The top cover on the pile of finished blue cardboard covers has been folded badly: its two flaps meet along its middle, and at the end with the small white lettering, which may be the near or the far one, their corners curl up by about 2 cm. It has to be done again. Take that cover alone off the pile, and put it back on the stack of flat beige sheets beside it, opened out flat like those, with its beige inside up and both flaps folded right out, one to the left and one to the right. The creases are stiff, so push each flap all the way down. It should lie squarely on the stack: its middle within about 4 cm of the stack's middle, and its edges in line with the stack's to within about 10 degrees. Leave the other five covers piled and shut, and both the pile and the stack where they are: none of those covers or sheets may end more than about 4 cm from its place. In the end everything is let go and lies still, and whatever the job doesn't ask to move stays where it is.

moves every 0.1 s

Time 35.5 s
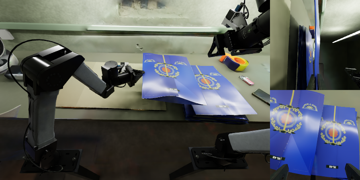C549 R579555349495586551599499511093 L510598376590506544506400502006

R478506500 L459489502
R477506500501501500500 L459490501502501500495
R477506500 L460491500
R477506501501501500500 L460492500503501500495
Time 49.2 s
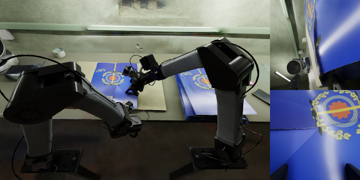C549 R489621367428567518525500597093 L462620337454524585510597478051

R502508498 L498490513
R502508498 L498490513
R502508498 L498490512
R502508498 L498490512
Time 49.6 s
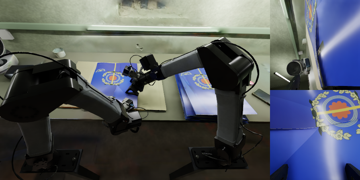C549 R489621367428567518525500597093 L462620340454524585510597478051

R502508498 L497490512
R502508498 L497490510
R502508498 L497490507
R502508498 L498491505
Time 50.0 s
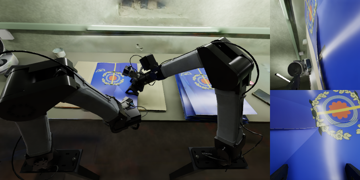C549 R489621367428567518525500597093 L462620342454524585508597477051

R502508498 L498491504
R502508498 L498491504502499498500
R502508498 L499492504502500497500
R502508498 L500494502
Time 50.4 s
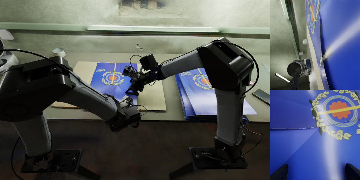C549 R489621367428567518524500597093 L461619342454525585510597477051

R502508498 L500496502
R502508498 L500496501
R502508498 L500496501
R502509498 L500496501
R502508498 L500497501
R502509498499501497500 L500497501
R502509498499501497500 L500497501
R502508498 L500497501
R502508499 L500497501
R502508499 L500497501
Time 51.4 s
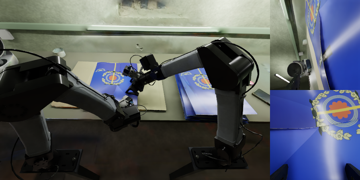C549 R489621367428567518524500597093 L461618343454525585510597477051

R502508499 L500498501
R502508499 L500498501
R502508500 L500498501
R503508500 L500498501
R502508500 L500498501
R502508499 L500498501
R502508499 L500498501
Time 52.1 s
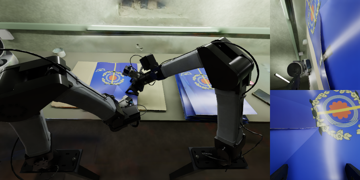C549 R489621367428567518524500597093 L461618343454525586510597477051

R503508500
R503508499500501497500
R503508499500501497500
R503508499500501497500 L500498499502499496460
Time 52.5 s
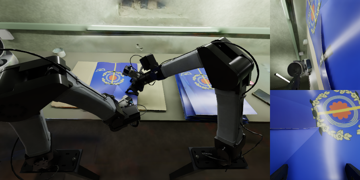C549 R489621367428567518524500597093 L461618343454524586510597478051

R503508499500501497500 L499497497504499492460
R504512499499502496500 L498496496506499487477
R505517498498502495500 L497495495506499485495
R506518498498502494500 L498495494506499485500
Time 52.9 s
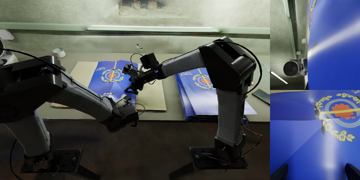C549 R488618367425564517523500597093 L459617342455525586518597482009

R508519500499503493500 L499494494506499483500
R509520502500503492500 L497488495505499477500
R509520503500504492500 L495481497504499473500
R510522504501505491500 L493475498503499470500
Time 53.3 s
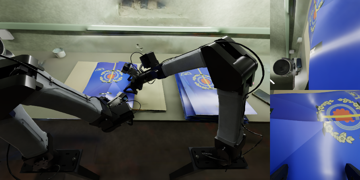C549 R486615365422561514520503598093 L457615341459529586533593484009

R513528506501506489500 L492474500503499470500
R515536506501506487500 L490475500502499470500
R515535506500506488500 L488480500500499472500
R505509508502504495500 L488500496492504478500
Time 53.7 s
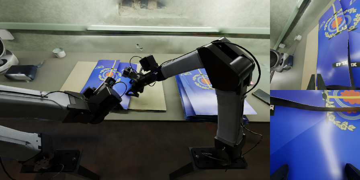C549 R488621364427567515520500598092 L450598343465532588567574500006

R504507508500505497500 L491512494488507479500
R500500500500500500500 L500500500500500500500
L500500500500500500500
L504506500498501502500
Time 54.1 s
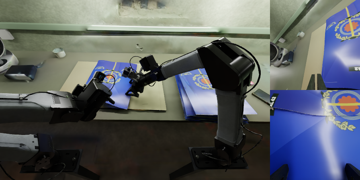C549 R488621364427567515520500598092 L444594343463530588572569507006

L508507499496505498500
L512513500494506499500
L513517500492507501500
L512518499491507501500
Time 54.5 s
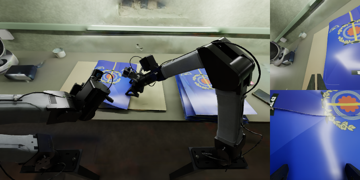C549 R488621364427567515520500598092 L444591343462527588574566511006

L513519499491507501500
R500493500 L513524494489510508540
R500485500 L512527489489512514540
R500478501 L509528485489512519523
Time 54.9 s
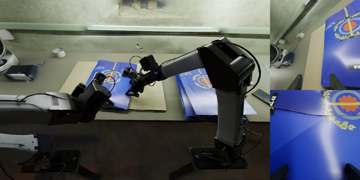C549 R489621364428568515520500598092 L445595341464530589570572504046

R499470501 L507528483489513522506
R497470503501501503500 L506526483490512523500
R494471504502501505500 L504525483491512524500
R492471505502501506500 L503525486492512525500
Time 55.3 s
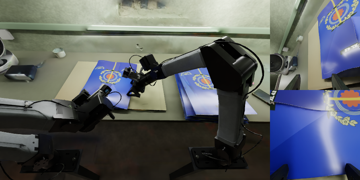C549 R490621363431571514520500598092 L446602336468530590552585491050

R492471505502501506500 L502526489492511525500
R492471505502501506500 L502527492492511525500
R492471505502501506500 L502528494492512525500
R492472505502501506500 L502527494491512526500
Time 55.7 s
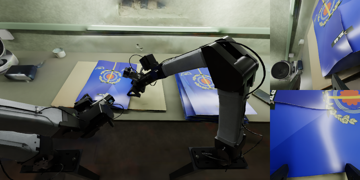C549 R491621363432572514521501598092 L446609335470528591534593483050

R491473506503500506500 L501526494491512527500
R491476506503499506500 L502522495492510522500
R492479505503498505500 L501520495493508516500
R494486501502498504500 L502518496495506510500
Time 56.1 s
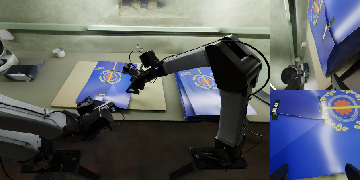C549 R489616365430569516522500597092 L445614334470527592517596477050

R497494499501498502500 L503517496496505507500
R498499498 L502517495496504506500
L502517495496504504500
L502516495497503503500
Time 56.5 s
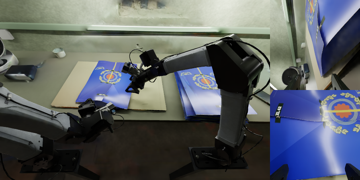C549 R489614364428568516521500598092 L446617334471527592513596476050

L502514496497503502500
L502511496497503502500
L502508496497503501500
L502507496497503501500
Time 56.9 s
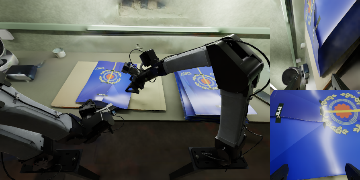C549 R489614364428568515521501598092 L446619334471527592512596476050

L502507496497503501500
L502508496497503501500
L502507497497503501500
L502506498497502501500
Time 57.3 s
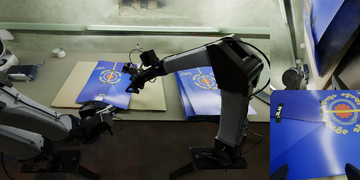C549 R489614364428568515521500598092 L445620333472528592511596474050

L502503499
L502502499
hold
hold
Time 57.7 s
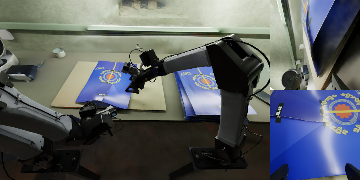C549 R489614364428568515521500598092 L446621333473529592509596472050

hold
L501499501
L501498501
L501498501
L501498501
L501498501
L501498501
L506489506505502498500
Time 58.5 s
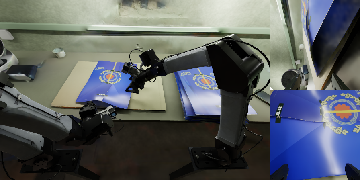C549 R489614364428568515521500598093 L447621333474529592512596473050

L511480510509504497500
L502482508507504502500
L488491503503503510500
L485499504500502510500
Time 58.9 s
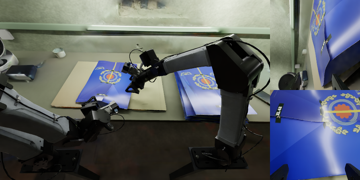C549 R489614364428568515521500598093 L451615336480522596520596482050

L488504507498501508500
L491507508497501508500
L491509508496501508500
L491510508496501508500
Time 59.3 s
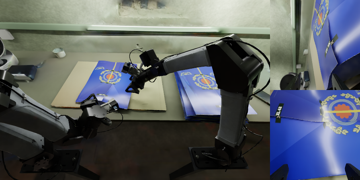C549 R489614364428568515521500598093 L450614339480521596519597483050

L491509509497500507500
L492510509497500507500
L492509508496500507500
L493508509497500507500
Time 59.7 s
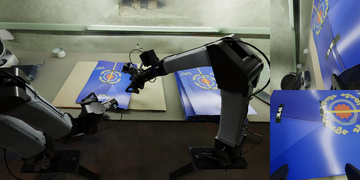C549 R489614364428568515521500598093 L448615342478521595517597482050

L495506510497500505500
L496506511497500505500
L498504512498500504500
L500503513499500503500
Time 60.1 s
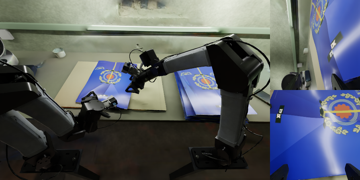C549 R489614364428568515521500598093 L447616345476522594514597481050

L501502512499501503500
L500502510499501503500
L498502508498500503500
L496503508498498503500
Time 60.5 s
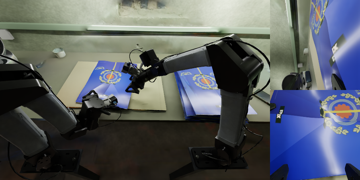C549 R489614364428568515521500598093 L446617348475522594513597480050

L494503508499497502500
L495503507499497502500
L497502504
L498501503
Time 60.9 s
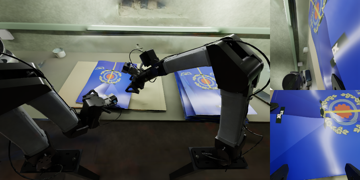C549 R489614364428568516521500598093 L445618349473523593512597480050

L498500503
L498500503
L498500503
L498500502
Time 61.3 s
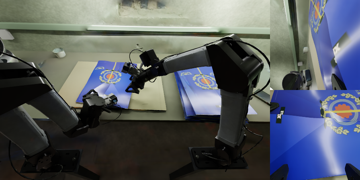C549 R489614364428568516521500598093 L445618349472523593513597480050

hold
hold
hold
hold
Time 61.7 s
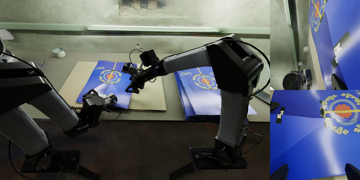C549 R489614364428568516521500598093 L445618350471523593512597480050

L500490500
L500479500
L500475494503501497500
L502478488505502494500
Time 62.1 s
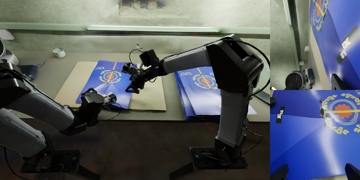C549 R489614364428568516521500598093 L444615349471524593509597478050

L499490481503503496500
L496496475502503497500
L494498473502503497500
L494498474502502496500
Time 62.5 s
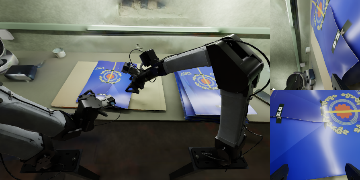C549 R489614364428568516521500598093 L445612344475524594508597478050

L493499474502502496500
L493498474503501495500
L494504481503500495500
L494509488503499494500
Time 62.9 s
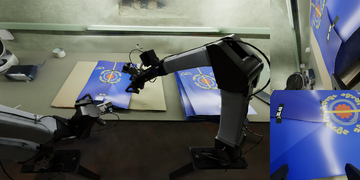C549 R489614364428568516521500598093 L444612337478523595509597478050

L493513492502498496500
L493515494
L495513496
L495511497
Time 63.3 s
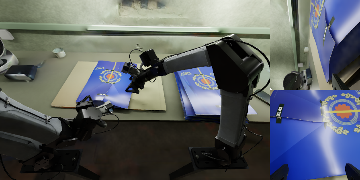C549 R489614364428568516521500598093 L445615337478523595513597480050

L493511497
L493511498
L493512498
L493510497498501503500
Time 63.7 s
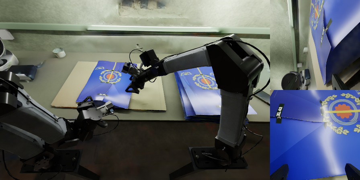C549 R489614364428568516521500598093 L445617338478522595515597481050

L493508496498501503500
L494505495
L494505496
L494505496
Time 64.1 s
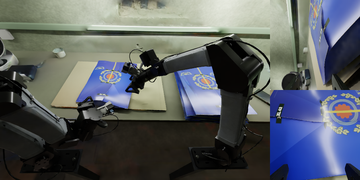C549 R489614364428568516521500598093 L445617337478522595513597481050

L494505495
L495503496
L498501498
hold
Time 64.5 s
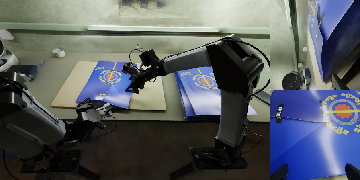C549 R489614364428568516521500598093 L443619336478523595511597479050

hold
hold
L500499503
L501499507500498500500
L501499509
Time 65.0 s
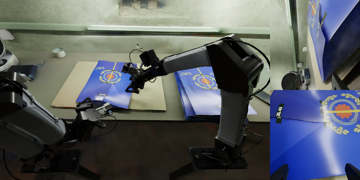C549 R489614364428568516521500598093 L443619337478523595512597480050

L502500511500497502500
L506498514
L508497515500497500500
L507497515
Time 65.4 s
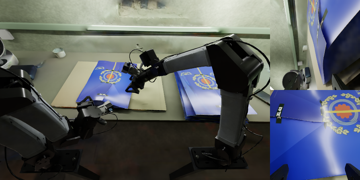C549 R489614364428568516521500598093 L442619339475523594511597479050

L507497515500497500500
L507497515
L507497515501498500500
L506498515500497501500
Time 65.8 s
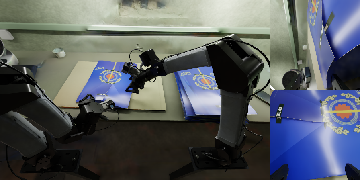C549 R489614364428568516521500598093 L443619342472523593512597479050

L507498516
L507497516500497500500
L506498515
L506498512
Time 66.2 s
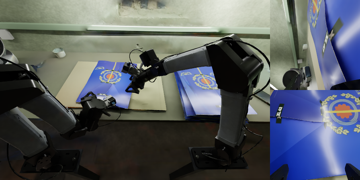C549 R489614364428568516521500598093 L443619346469524592512597479050

L505499512501498501500
L506498513
L506497512
L505497510
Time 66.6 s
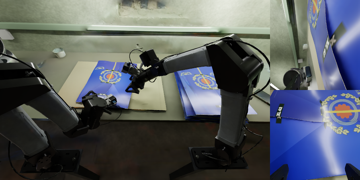C549 R489614364428568516521500598093 L443619348468523592511597479050

L505497508
L504498507
L505498507
L505498507
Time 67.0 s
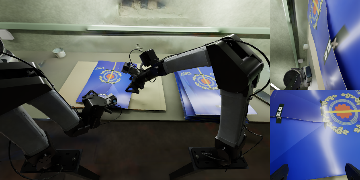C549 R489614364428568516521500598093 L444619349468523592511597480050

L504498505
L502499503
L501499501
hold
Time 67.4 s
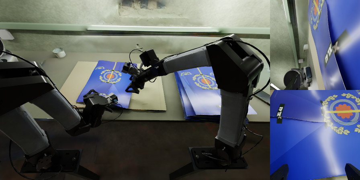C549 R489614364428568516521500598093 L445618350467523592511597480050

hold
hold
R500500504 L499498500501499494460
R499500507500502500500 L498497499503499488460
R497499510 L497495499505499482471
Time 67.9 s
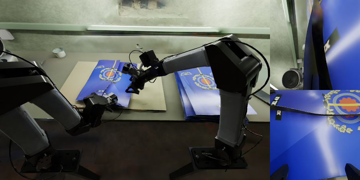C549 R489615365428568515521500598093 L444619350468524592513597480011

R496495514501503500500 L497492498506499478489
R496493515501504500500 L494494496505499478500
R497494515500504500500 L493496494505499478500
R498496514499504499500 L493499494503500484500
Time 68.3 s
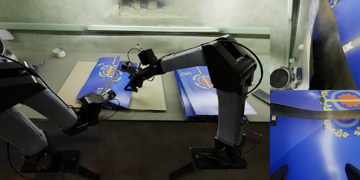C549 R487615368429568517523499597093 L445616351472524593534593486002

R499497514499504499500 L495500495502500490499
R499496515499505499500 L499500495501499494499
R500496515499505499500 L502499494501498495499
R500496516499505500500 L505499494501497496499
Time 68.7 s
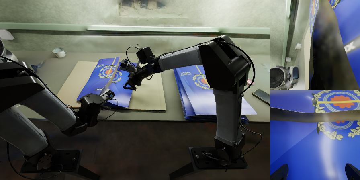C549 R486615371430569519525499597093 L444618350472527592537591485002

R500496516499505500500 L508494496503496495499
R501497512499504500500 L510491497504495495499
R502497508499503500500 L510491497504495495499
R502496506 L510491496505495495499
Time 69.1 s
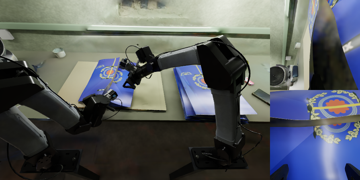C549 R485615373431569520527499596093 L447618349470527591538591485002

R502496506 L510491496505495495499
R502496506 L510492496505495495499
R503497505 L509493496504495495499
R502506504 L506494497504496496499
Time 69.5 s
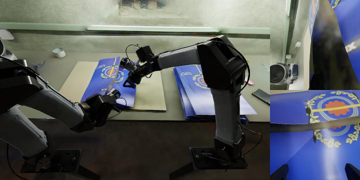C549 R486615374431569521528500596093 L451617349467527591539591487002

R501514503 L503495497504496496499
R501518501 L501496497504497497499
R502519499 L500497497503498498499
R503518497 L500497497503498499499
